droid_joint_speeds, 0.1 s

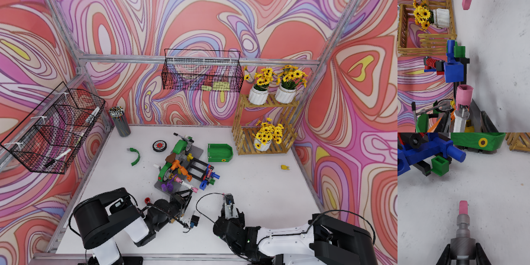R joints 69 78 16 10 51 38, 211 -125 42, 87 8 -49, 15 -98 10, 24. L joints -50 101 12 75 -8 85, 254 40 66, 72 -64 -25, -23 12 -97, 29. Camera -90 15 818, 70 -1 -72, 0 -100 2

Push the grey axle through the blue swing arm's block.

[-0.26, -0.21, -0.22, 0.40, -0.47, -0.66, 1.00, 0.00, 0.00, 0.00, 0.00, 0.00, 0.00, 0.66]
